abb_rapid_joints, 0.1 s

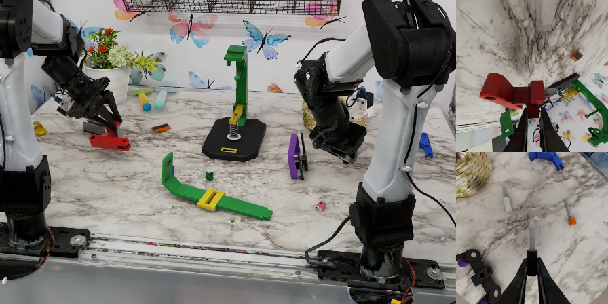R joints 22 87 46 -33 30 57, 298 -267 61, 42 -35 -84, -62 -78 2, 15. L joints 6 92 60 -46 33 -67, 317 248 95, 22 -52 -83, 89 -25 39, 16. Camera -722 -154 617, 87 12 -48, 14 -99 0
T_ROB_R: MoveAbsJ [21.7,87.3,46.2,-33.1,30.3,57.0], vmax, fine, tool0;
T_ROB_R: g_MoveTo 15.2;
T_ROB_L: MoveAbsJ [5.5,91.5,60.1,-46.3,33.0,-67.0], vmax, fine, tool0;
T_ROB_L: g_MoveTo 16.0;

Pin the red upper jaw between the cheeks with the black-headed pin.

T_ROB_R: MoveAbsJ [25.8,86.3,44.7,-27.6,37.7,45.8], vmax, fine, tool0;
T_ROB_R: g_MoveTo 0.0;
T_ROB_L: MoveAbsJ [3.6,88.8,57.9,-42.0,35.0,-57.0], vmax, fine, tool0;
T_ROB_L: g_MoveTo 0.2;
